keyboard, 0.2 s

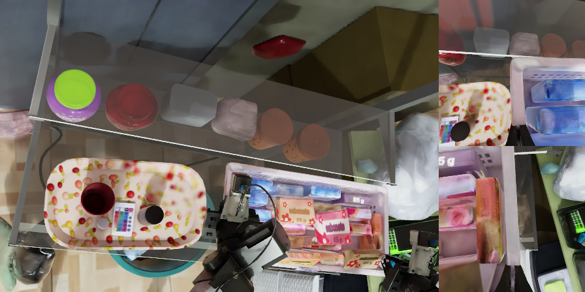R 730 763 -43, 8 85 52, 99 0 -14, 5. L 353 802 80, 23 70 68, 97 -21 -11, 5. Camera 1071, 38 90 22, 92 -39 0

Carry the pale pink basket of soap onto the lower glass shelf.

R> d10 f10 w1 x5 L> d10 f11 x5
